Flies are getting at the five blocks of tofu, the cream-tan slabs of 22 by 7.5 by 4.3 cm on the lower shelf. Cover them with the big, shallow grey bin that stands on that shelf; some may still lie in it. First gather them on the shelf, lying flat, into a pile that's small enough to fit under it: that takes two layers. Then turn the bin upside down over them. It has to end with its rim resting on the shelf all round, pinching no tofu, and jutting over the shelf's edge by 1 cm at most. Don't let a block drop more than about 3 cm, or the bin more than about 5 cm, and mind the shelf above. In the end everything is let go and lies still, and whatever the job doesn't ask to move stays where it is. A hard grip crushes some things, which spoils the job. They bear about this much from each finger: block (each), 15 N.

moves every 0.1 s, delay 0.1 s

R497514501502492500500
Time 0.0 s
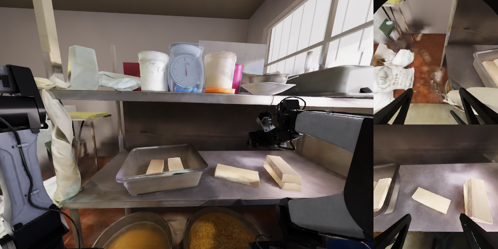C511 R581546387495555584600502504092 L346527376496556583600499505092

R493527502503484500500
R488533507504476500500
R483524514507470499500
R480515522509467499500
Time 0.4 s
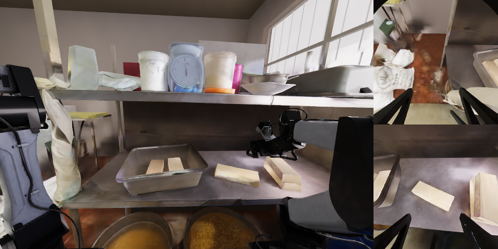C511 R580559387483558580598505517092 L346527376496556583600499505092

R480512524510466499500
R480511524510466499500
R480510524510466499500
R481505526511466499500
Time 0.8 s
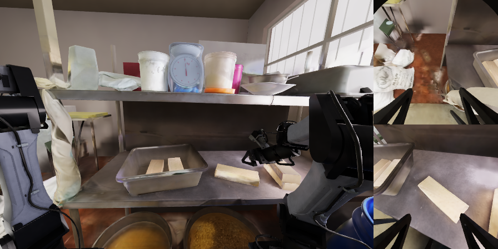C511 R576570392459559569589510545092 L346527376496556583600499505092

R483501529513466499500
R482502530513467499500
R480506527511467500500
R477507523509468501500
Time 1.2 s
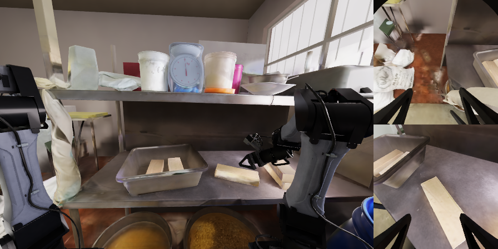C511 R574575402442557558573505568092 L346527376496556583600499505092

R478507518507471503500
R480505512505475504500
R482501503503482505500
R483499501501485505500
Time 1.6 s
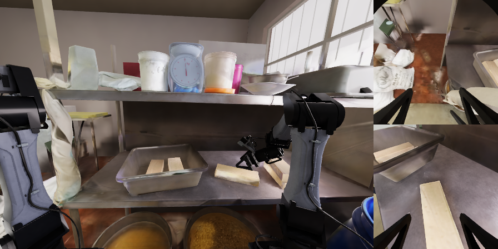C511 R571580410431556547556499583092 L346527376496556583600499505092

R484499500500487506500
R485500503499487506500
R485501501498488507500
R485500500498489507500
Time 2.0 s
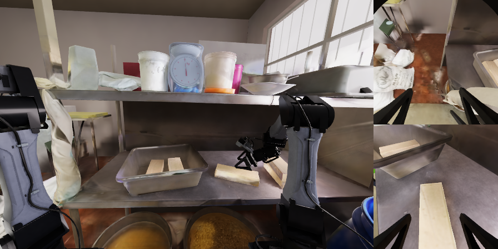C511 R570581412428556541547497588092 L346527376496556583600499505092

R485499500498490507500
R486499500497491507500
R486499498497492507500
R488497496497494507500
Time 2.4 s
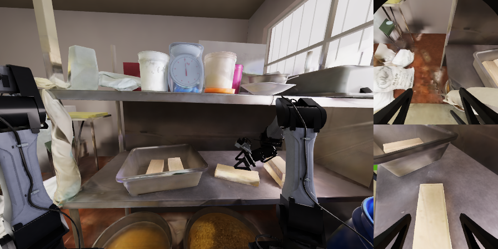C511 R569583414425556536541496591092 L346527376496556583600499505092

R488496494497495508500
R489495495497496508500
R490495496497497508500
R490495496496498507500
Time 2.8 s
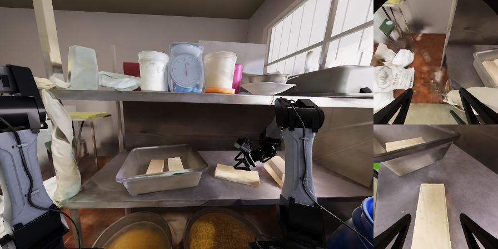C511 R568583414424555534539497592092 L346527376496556583600499505092

R491495496497498506500
R493496496497499505500
R496498497498499503500
hold
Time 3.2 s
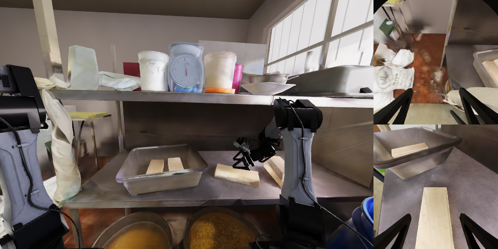C511 R566582413420552531537501593092 L346527376496556583600499505092

hold
hold
hold
hold
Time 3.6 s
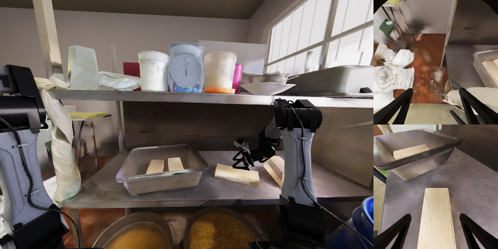C511 R566582412420552531537502593092 L346527376496556583600499505092

R503511500499501495500
R505522499497501490500
R507531499495501485500
R509539497493501481500
R511543496491502479500
R512544495491503478500
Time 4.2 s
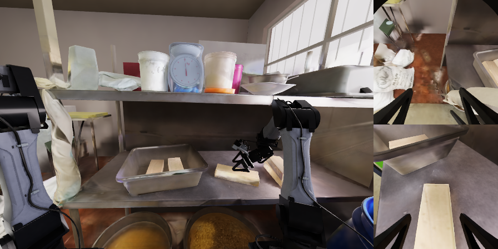C511 R566588412426561527535501594092 L346527376496556583600499505092

R512534496493503483495
R511525497495504488495
R511520495496504491495
R510519495496503491495
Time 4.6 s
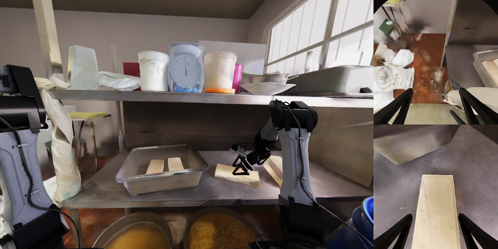C511 R567593412432569526535500594087 L346527376496556583600499505092

R508517494496503494495
R506515495497503495495
R506514495497503495495
R505514495497503496495
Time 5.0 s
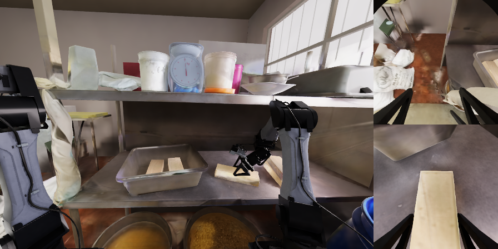C511 R568594412434570525536500593079 L346527376496556583600499505092

R505513496497503496495
R505511496497502497495
R504509496496502497495
R504509496497502497495
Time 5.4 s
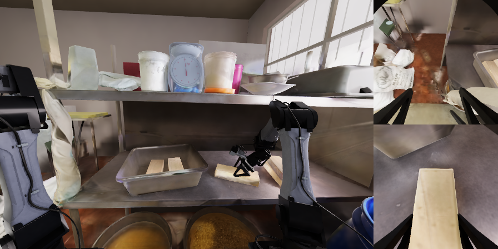C511 R568595412435571526536499593076 L346527376496556583600499505092

R504504496497502497495
R503499496497502498508
R503491496497502498500
R503483496496502497500
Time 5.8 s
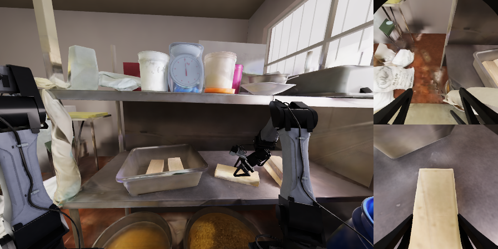C511 R568595412435571526536499593076 L346527376496556583600499505092

R502480495497510498500
R501477494497517499500
R500475498498524500500
R500473506499528501500
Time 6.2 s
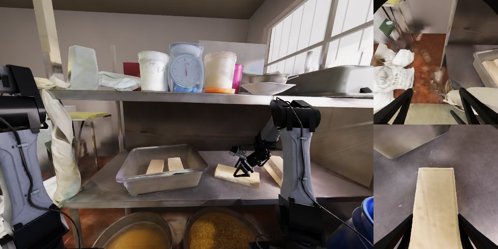C511 R568595408440574529546502589076 L346527376496556583600499505092

R499471519502529501500
R500470529505530501500
R502470536507531501500
R503469542509532501500
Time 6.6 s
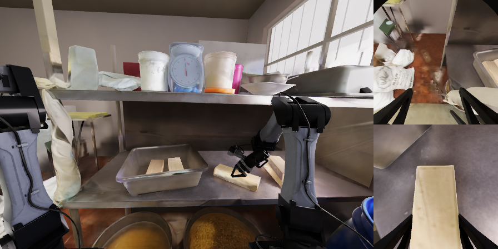C511 R566595408450578537566507574076 L346527376496556583600499505092

R504468545511532501500
R504468547512532501500
R504469548513531500500
R505470547513530500500
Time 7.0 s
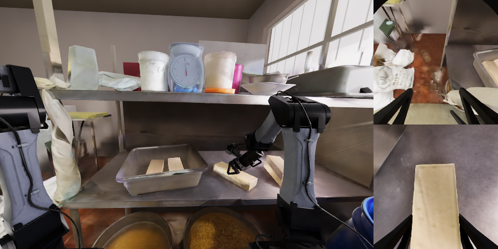C511 R565595415464581547584506554076 L346527376496556583600499505092

R506470543514525501500
R506473540514520501500
R506475538514516501500
R504477537514514501500
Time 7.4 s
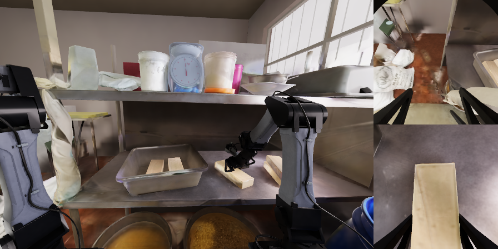C511 R566596419476582553593504537076 L346527376496556583600499505092

R503478536514513501500
R503480535513512501500
R503481535512512500500
R503482533512510500500
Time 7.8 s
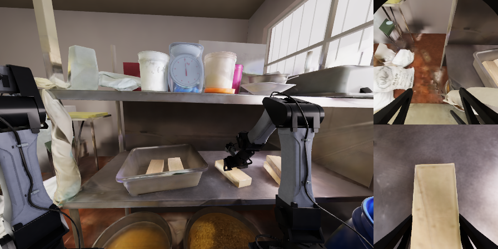C511 R565596421480581556596504529076 L346527376496556583600499505092

R504481531511508500500
R504480528511507500500
R504480527511505500500
R504480527511505500500
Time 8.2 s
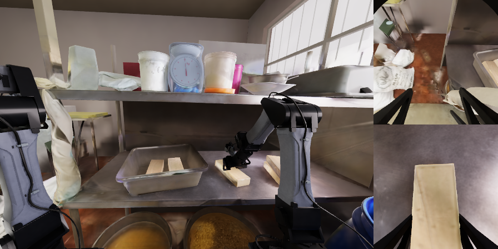C511 R565596422482580557596503526076 L346527376496556583600499505092

R504480526511505500500
R504480525511504500500
R504481522510502499500
R503481518510501499500
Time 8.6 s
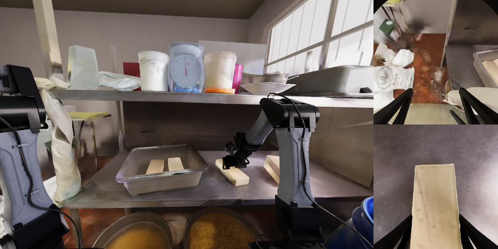C511 R566596425484580558597504522076 L346527376496556583600499505092

R502481515509499499500
R501482513508499499500
R500482512507498499500
R498483510507497500500
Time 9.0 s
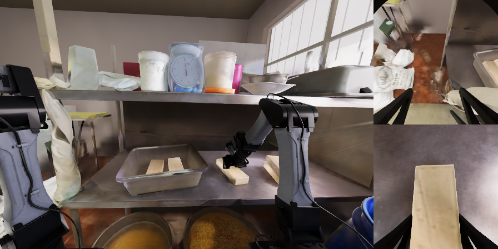C511 R567596426487579560598501520076 L346527376496556583600499505092

R498484509506497500500
R497486507505497500500
R496488505504497501500
R497490503503498501500
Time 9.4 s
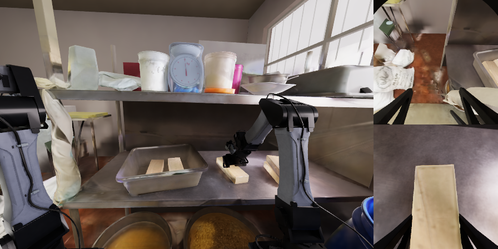C511 R567594428487577563598500520076 L346527376496556583600499505092

R497492502502498501500
R496493501
R497493501
R498494500
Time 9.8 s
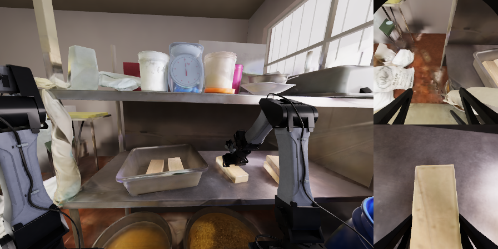C511 R566594429486576563598500522076 L346527376496556583600499505092

R499495499
R499495499
R500497499
hold
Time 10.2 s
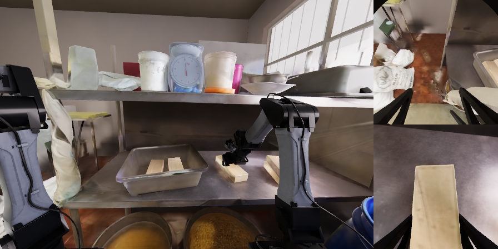C511 R566592429485575564597500522076 L346527376496556583600499505092

R500502498
R500502498
R500502498
R501502498
R500502498
R500502498
R500502499
hold
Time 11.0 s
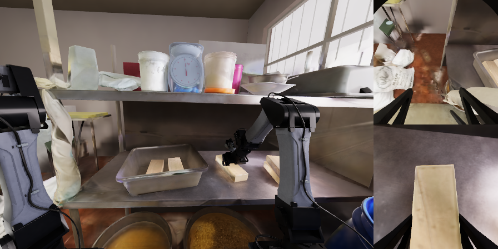C511 R566592429485575564597500522076 L346527376496556583600499505092

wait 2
R500509500
R500516500
R501521500
R501525500
R500526498
R500528495
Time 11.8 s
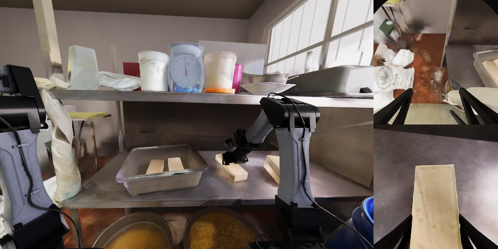C511 R566591431485573567597500522076 L346527376496556583600499505092

R500529493496500500514
R500528493496500500511
R500532489494500500506
R501541481488500500500
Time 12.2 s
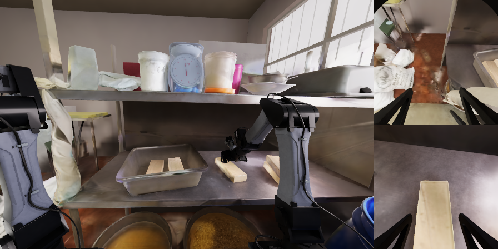C511 R566587435484566573597498523088 L346527376496556583600499505092

R501545477485500500500
R500544477485500500500
R500522478488500499500
R501496482492500499500
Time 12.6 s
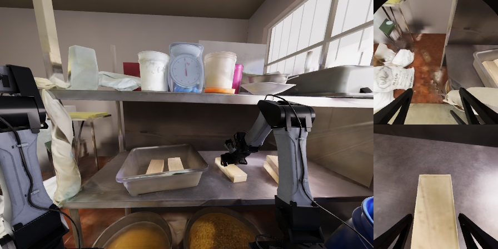C511 R566596431484572567597500523088 L346527376496556583600499505092

R503468486496501499505
R504446489499501499505
R487433493505501500500
R470432496508501501500
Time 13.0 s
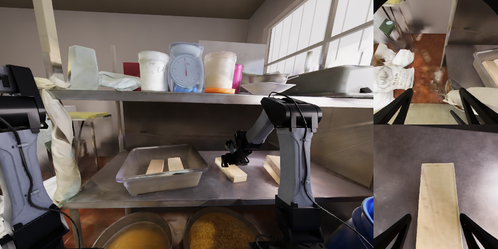C511 R566587427484575565597501523092 L346527376496556583600499505092

R457441493508502501500
R450448492508503501500
R457455494507506501500
R465459496508508501500
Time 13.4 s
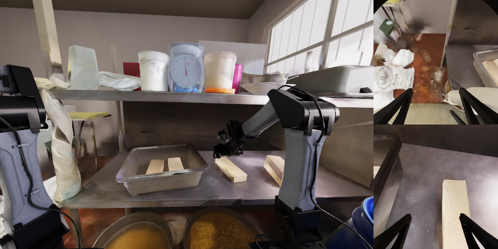C511 R547575424478570568595501530092 L346527376496556583600499505092

R470462498508509501500
R470466498508509501500
R469466499508509502500
R468466500508508502500
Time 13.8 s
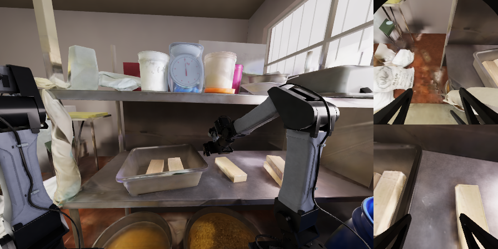C511 R534571421478568570596500529092 L346527376496556583600499505092

R467469500508508502500
R466473500507509501500
R466480499506509501500
R466487500504509500500
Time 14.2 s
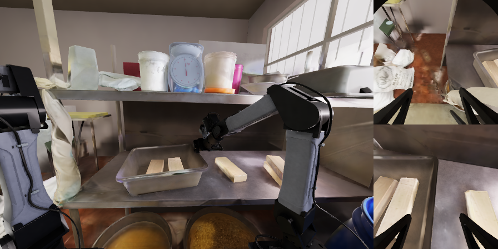C511 R519565419476563574595500530092 L346527376496556583600499505092

R467491500502509500500
R467491501502509500500
R467494501501509499500
R467498500499509499500
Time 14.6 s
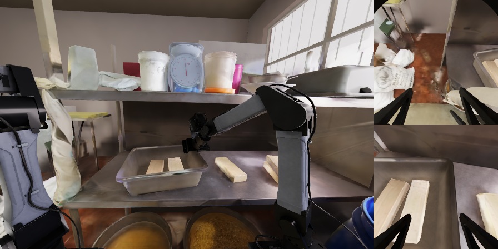C511 R505566417477563574596501529092 L346527376496556583600499505092

R468502500498508498500
R471510500496508497500
R475516501495508497500
R479519501494508496500
